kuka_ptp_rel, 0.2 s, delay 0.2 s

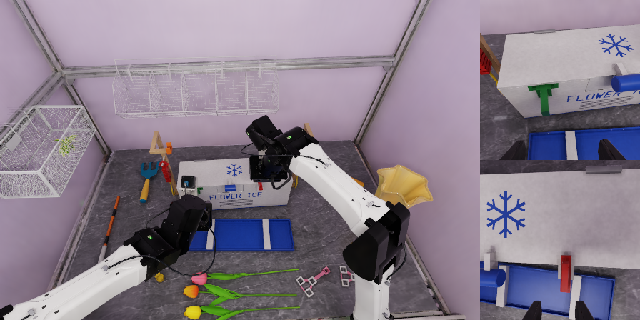R joints 33 113 118 -72 6 30, 396 -74 221, 39 13 -91, 4 -99 -12, 30. L joints -42 71 49 -14 -30 -21, 323 120 197, 84 -10 -53, -12 -99 1, 61. Camera -62 11 809, 67 -3 -74, -5 -100 -1

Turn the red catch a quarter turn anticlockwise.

R: PTP_REL {A1 -0.10, A2 0.53, A3 -0.15, A4 0.38, A5 -0.04, A6 -0.05}
R: GRIP(29.9)
L: PTP_REL {A1 -0.01, A2 0.01, A3 0.06, A4 -0.14, A5 -0.13, A6 -0.01}
L: GRIP(59.6)
